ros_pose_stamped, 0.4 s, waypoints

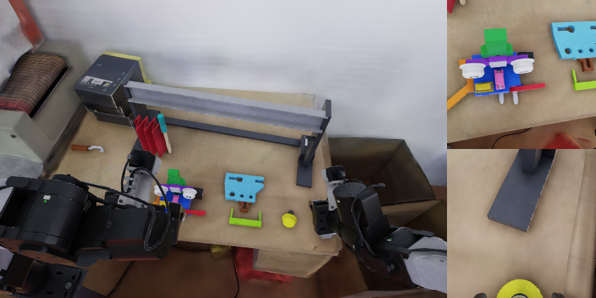R 274 -228 41, 68 23 -70, 31 -95 0, 43. L 140 120 179, 61 -16 -78, -8 -99 13, 91. Camera -49 -39 673, 57 10 -81, 17 -99 0
right_pose: {position: {x: 0.2739, y: -0.2281, z: 0.0406}, orientation: {x: -0.910, y: -0.145, z: -0.382, w: 0.063}}
right_gripper: {position: 0.0431}
left_pose: {position: {x: 0.1396, y: 0.1199, z: 0.1791}, orientation: {x: 0.942, y: -0.016, z: 0.325, w: 0.077}}
left_gripper: {position: 0.0914}

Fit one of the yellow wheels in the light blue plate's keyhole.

right_pose: {position: {x: 0.2737, y: -0.2282, z: 0.0391}, orientation: {x: -0.912, y: -0.146, z: -0.378, w: 0.060}}
right_gripper: {position: 0.0008}
left_pose: {position: {x: 0.1397, y: 0.1199, z: 0.1791}, orientation: {x: 0.942, y: -0.016, z: 0.325, w: 0.077}}
left_gripper: {position: 0.0920}
